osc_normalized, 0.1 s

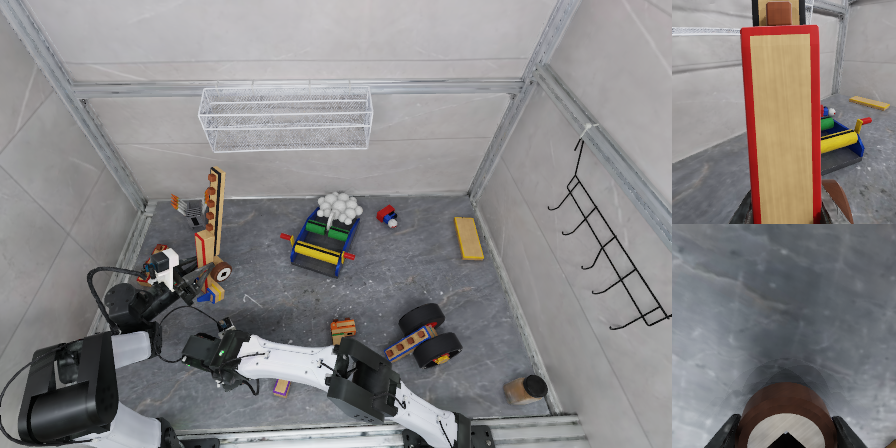R 178 157 29, 23 7 -97, 46 -89 5, 51. L 379 251 192, 71 -70 4, -70 -71 3, 31. Camera -67 -30 912, 61 -4 -79, -5 -100 2

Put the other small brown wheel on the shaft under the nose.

[0.024, -0.032, 0.078, 0.007, -0.001, -0.025, 0.77, 0.000, 0.000, 0.000, 0.000, 0.000, 0.000, 1.00]
